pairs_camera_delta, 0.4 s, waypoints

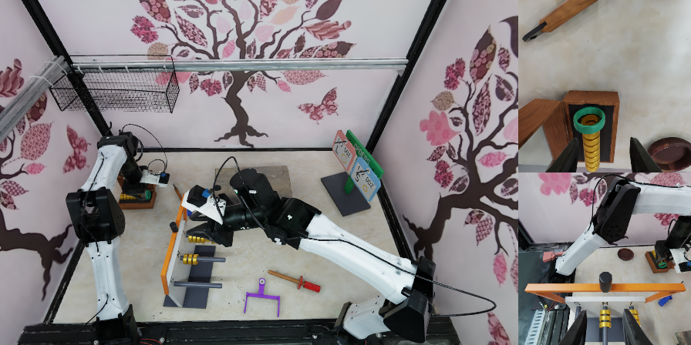R -149 122 611, -92 22 33, 5 -76 64, 34. L -428 71 982, 0 63 77, 6 77 -63, 47. Camera 889, 0 -64 -77

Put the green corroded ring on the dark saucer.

R: position x=+0 y=+0 z=+0 grip=-1 | L: position x=-2 y=-7 z=+17 rotation rx=+3.6 ry=+0.4 rz=+1.5 grip=+1
